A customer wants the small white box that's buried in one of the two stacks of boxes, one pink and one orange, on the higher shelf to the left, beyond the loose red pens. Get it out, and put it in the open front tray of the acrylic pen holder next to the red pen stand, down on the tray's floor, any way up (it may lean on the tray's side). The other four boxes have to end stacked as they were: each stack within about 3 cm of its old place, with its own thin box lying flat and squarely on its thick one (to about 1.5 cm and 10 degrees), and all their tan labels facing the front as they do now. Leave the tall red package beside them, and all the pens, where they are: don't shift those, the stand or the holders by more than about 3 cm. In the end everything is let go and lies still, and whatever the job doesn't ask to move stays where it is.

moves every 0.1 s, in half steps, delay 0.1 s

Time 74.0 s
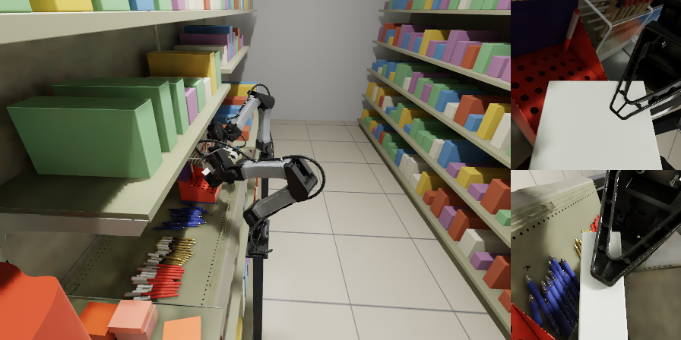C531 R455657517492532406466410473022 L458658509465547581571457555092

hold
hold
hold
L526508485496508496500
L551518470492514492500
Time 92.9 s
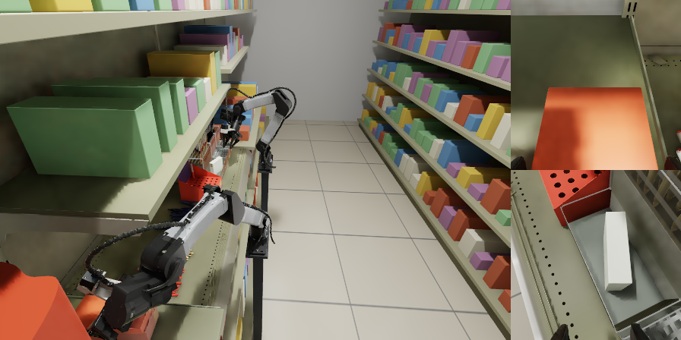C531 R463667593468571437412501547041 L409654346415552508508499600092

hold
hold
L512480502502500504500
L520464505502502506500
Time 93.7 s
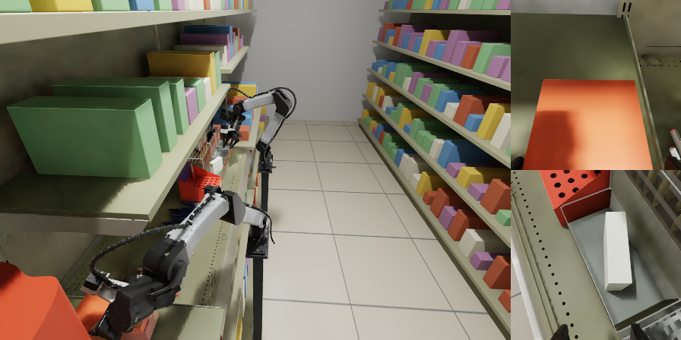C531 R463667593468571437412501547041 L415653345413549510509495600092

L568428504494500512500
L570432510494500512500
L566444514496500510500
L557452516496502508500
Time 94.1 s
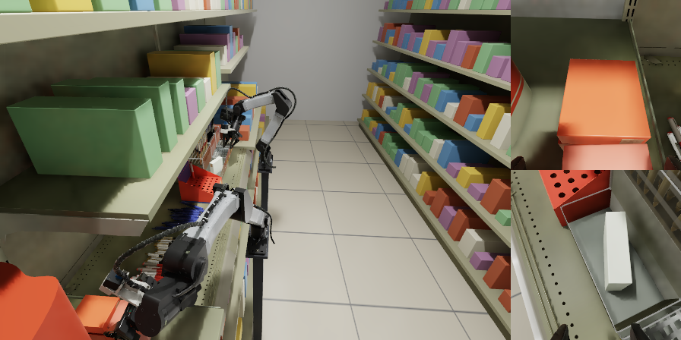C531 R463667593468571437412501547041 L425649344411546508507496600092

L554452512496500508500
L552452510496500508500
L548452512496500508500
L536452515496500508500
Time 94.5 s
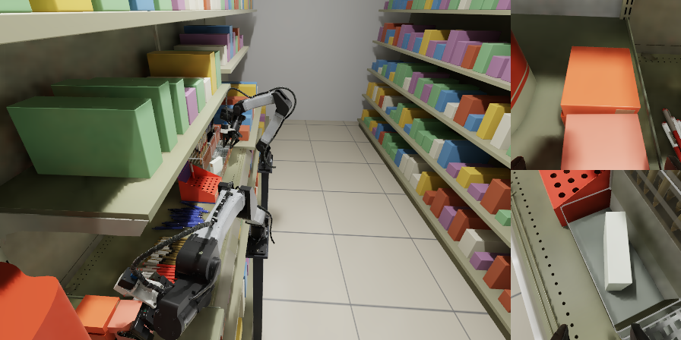C531 R463667593468571437412501547041 L431648343411545507506496600092

L530452515496500508500
L526452515496502506500
L526452513496500506500
L530452511494500506500
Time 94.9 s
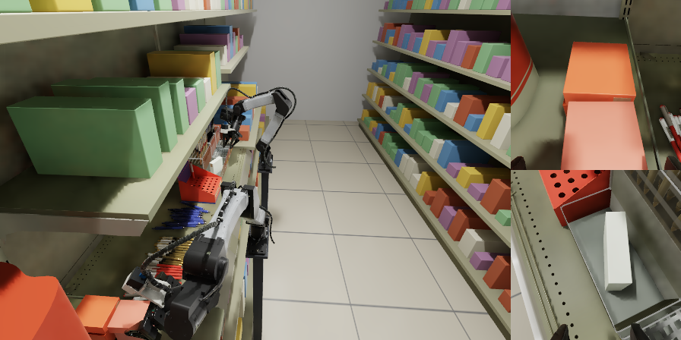C531 R463667593468571437412501547041 L434647343410544507506496600092

L524456509494500506500
L524454509494500506500
L524454509496498506500
L522454507496498506500
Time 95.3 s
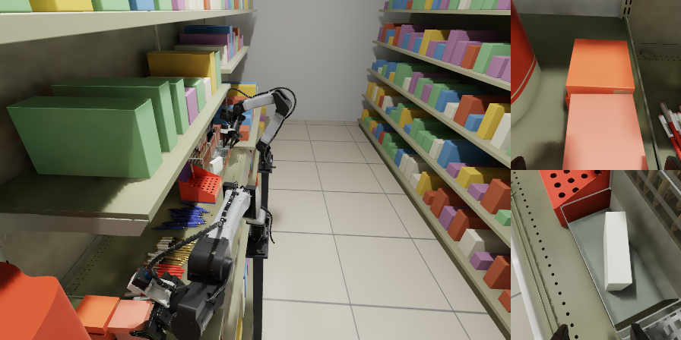C531 R463667593468571437412501547041 L436647343410543507505496600092

L518454507494498506500
L514454512494500506500
L510454512494500506500
L510454512494500506500
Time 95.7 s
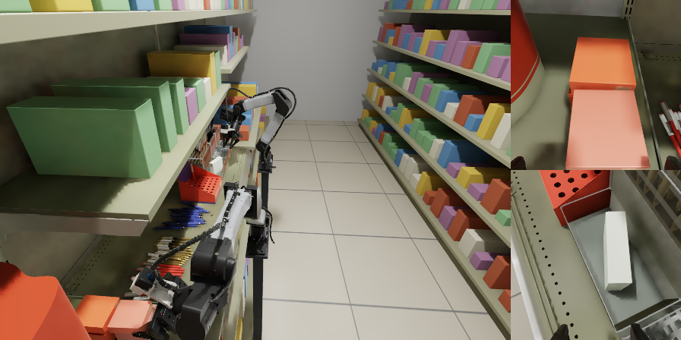C531 R463667593468571437412501547041 L438647342410543506505496600092

L510456512494500504500
L508460512496500504500
L506472510
L502488504
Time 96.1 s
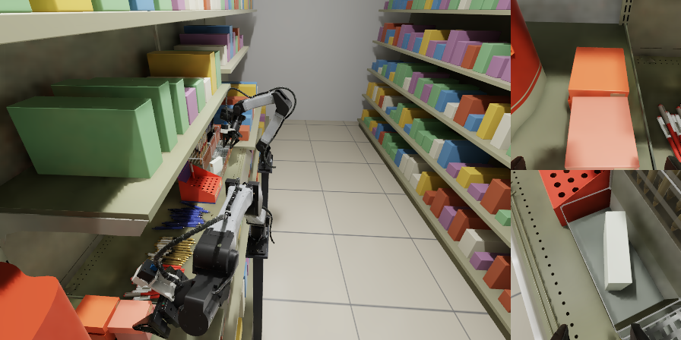C531 R463667593468571437412501547041 L439641344409541505505499600092

hold
L500504496
L500504496
L500506496
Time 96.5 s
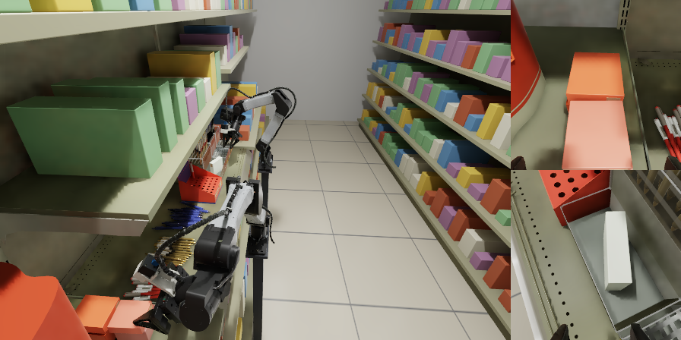C531 R463667593468571437412501547041 L439640344409541505505499600092

L500508496
L500508496
L500508496
L500510496
L500510498
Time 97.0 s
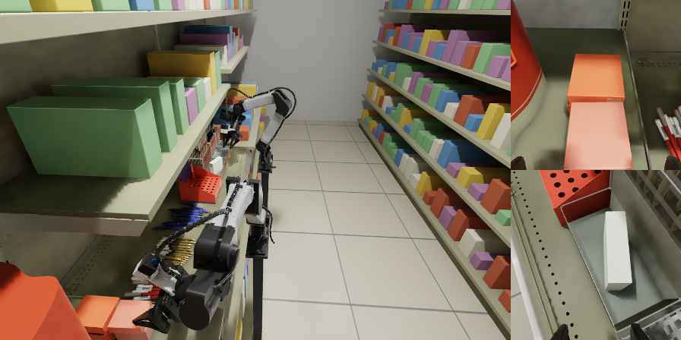C531 R463667593468571437412501547041 L439640344409541505505499600092

L500510498
L500510498
L500510498
L500510498
L500510498
L500508498
L500506498
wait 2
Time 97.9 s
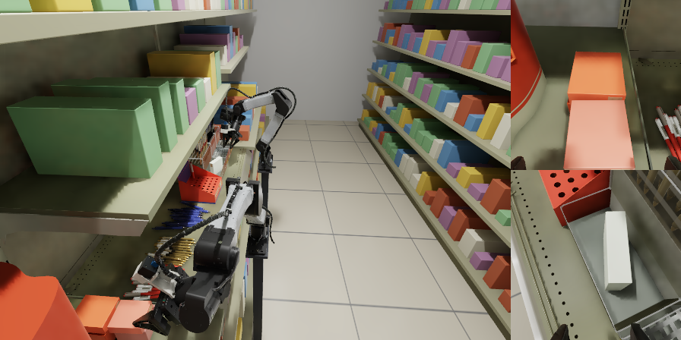C531 R463667593468571437412501547041 L439641343409541505505498600092

hold
hold
hold
hold
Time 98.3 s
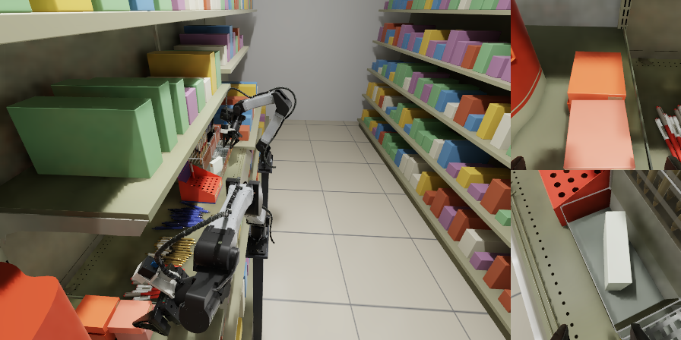C531 R463667593468571437412501547041 L439641343409541505505498600092

hold
hold
hold
hold
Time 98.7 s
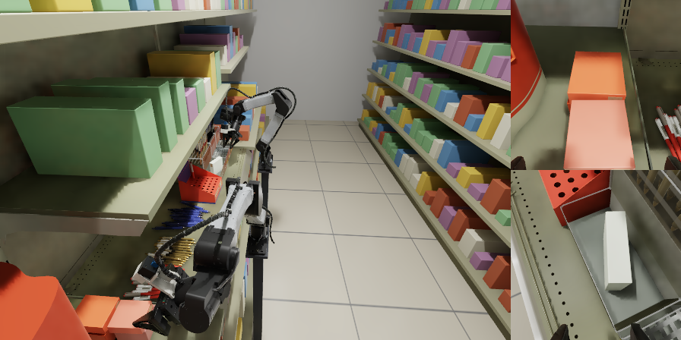C531 R463667593468571437412501547041 L439641343409541505505498600092

hold
hold
hold
hold
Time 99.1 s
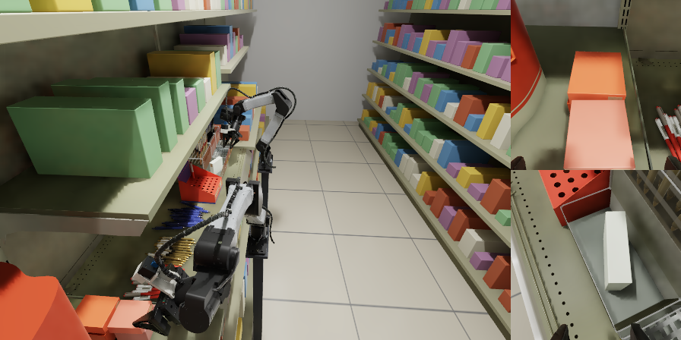C531 R463667593468571437412501547041 L439641343409541505505498600092

done
